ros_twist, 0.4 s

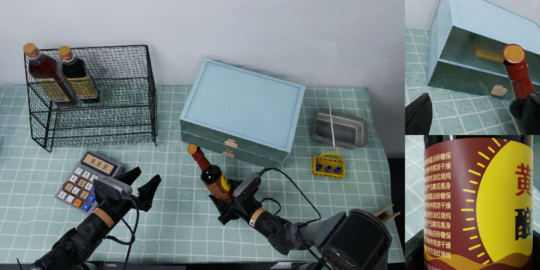R 229 -65 76, 62 63 -47, 70 -71 -2, 62. L 231 133 202, 78 -56 -27, -43 -80 41, 63. Camera -1 1 937, 43 -1 -90, 0 -100 1

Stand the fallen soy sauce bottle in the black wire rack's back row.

right_twist: {linear: {x: 0.002, y: 0.001, z: -0.003}, angular: {x: 0.01, y: 0.00, z: -0.01}}
right_gripper: {position: 0.022}
left_twist: {linear: {x: 0.007, y: -0.109, z: -0.016}, angular: {x: -0.23, y: 0.10, z: -0.19}}
left_gripper: {position: 0.062}
